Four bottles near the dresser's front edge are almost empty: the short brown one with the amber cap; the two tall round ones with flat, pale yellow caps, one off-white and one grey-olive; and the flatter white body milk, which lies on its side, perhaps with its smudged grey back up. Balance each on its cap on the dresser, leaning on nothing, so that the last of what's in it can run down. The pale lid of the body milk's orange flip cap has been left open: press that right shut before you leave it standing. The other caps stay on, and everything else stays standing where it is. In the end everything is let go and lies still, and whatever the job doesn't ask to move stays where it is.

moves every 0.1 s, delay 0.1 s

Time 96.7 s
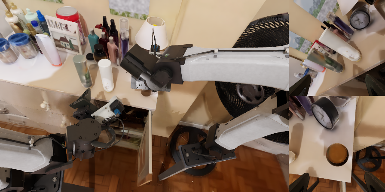C555 R512608344501576565600502497091 L468610323499515599563577489091

hold
hold
R500505504
R500510508
R503520517
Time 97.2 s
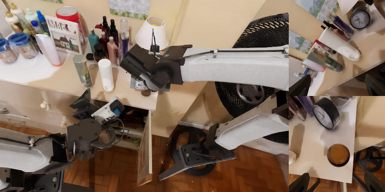C555 R512608345500575566600503497091 L468610323499515599563577489091

R506528524
R508530524497501497500
R507527519497499497500
R504519513497499499500
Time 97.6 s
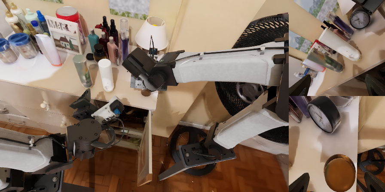C555 R512616352501575567600503496091 L468610323499515599563577489091

R504513509497499499500
R503507505
R502504503
R502502502
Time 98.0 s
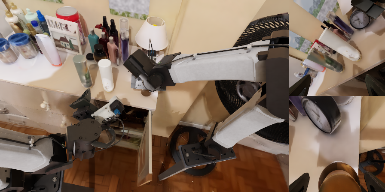C555 R512620354501575566600501497091 L468610323499515599563577489091

R502502502
R502502502
R502502503
R501501502
